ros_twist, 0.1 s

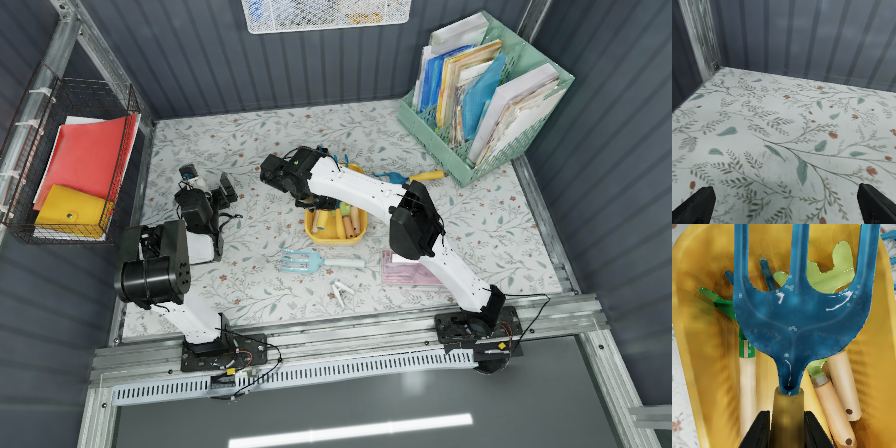R 332 30 98, 34 -26 -91, -29 -94 16, 19. L 426 341 98, 95 13 -27, 16 -98 10, 90. Camera -163 38 922, 46 -3 -89, -10 -99 -2

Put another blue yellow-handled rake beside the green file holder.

right_twist: {linear: {x: 0.000, y: -0.068, z: 0.087}, angular: {x: 0.02, y: -0.03, z: 0.28}}
right_gripper: {position: 0.000}
left_twist: {linear: {x: -0.085, y: -0.231, z: 0.097}, angular: {x: 0.26, y: 0.62, z: -0.14}}
left_gripper: {position: 0.090}
